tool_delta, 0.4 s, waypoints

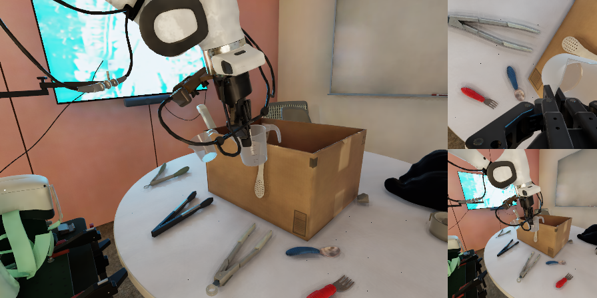R 46 148 545, 21 95 22, 29 -28 91, 6. Camera 460, -1 29 96, 100 5 0

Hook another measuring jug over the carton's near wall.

R429516487495501463494
